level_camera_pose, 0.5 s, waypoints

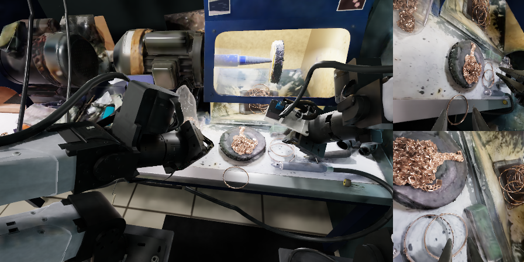R 193 388 352, -35 76 55, 43 -39 81, 14. L -13 345 297, 56 64 53, 75 -66 1, 26. Camera 430, -6 70 71, 100 9 0
R548597338465576555543461581014 L497586324556564553575434501026

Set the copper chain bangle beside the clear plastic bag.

R548598337464576554543462582015 L497586324556564553575433501025
